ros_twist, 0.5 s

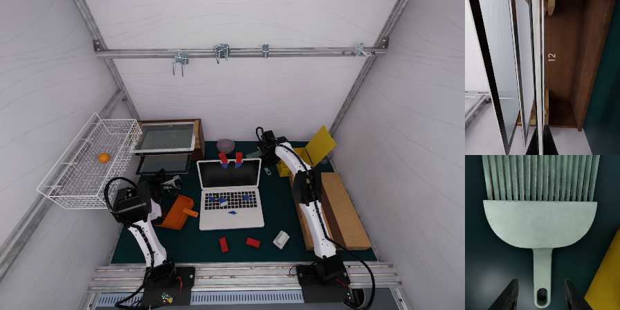R 537 -145 44, 26 4 -96, 42 -91 7, 43. L 450 409 115, 100 1 3, 3 0 -100, 5. Camera -134 52 890, 66 0 -75, -1 -100 0

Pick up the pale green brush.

right_twist: {linear: {x: -0.010, y: -0.004, z: -0.043}, angular: {x: -0.02, y: 0.03, z: 0.01}}
right_gripper: {position: 0.043}
left_twist: {linear: {x: -0.002, y: 0.000, z: 0.002}, angular: {x: 0.01, y: -0.02, z: 0.00}}
left_gripper: {position: 0.000}
